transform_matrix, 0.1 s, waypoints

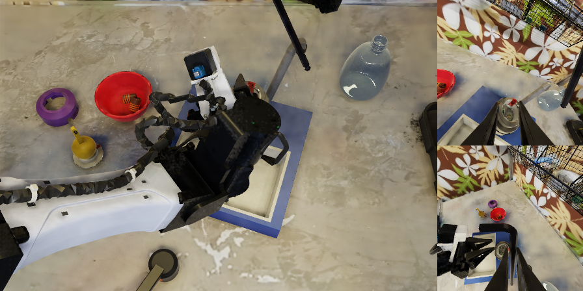R 458 -78 306, 31 73 -61, 91 -42 -5, 11. L 394 -20 171, 96 -5 -27, 5 -93 37, 31. Camera 4 0 696, 48 0 -88, 0 -100 0
right matrix: 0.290 0.905 0.310 0.458 0.538 -0.422 0.730 -0.078 0.792 -0.045 -0.609 0.306; gripper: 0.011
left matrix: 0.267 0.051 0.962 0.394 0.371 -0.927 -0.054 -0.020 0.890 0.371 -0.266 0.171; gripper: 0.031

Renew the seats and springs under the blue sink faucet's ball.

right matrix: 0.411 0.865 0.288 0.442 0.602 -0.495 0.627 -0.116 0.685 -0.084 -0.724 0.275; gripper: 0.000
left matrix: 0.263 0.049 0.963 0.395 0.370 -0.928 -0.053 -0.020 0.891 0.370 -0.262 0.170; gripper: 0.032
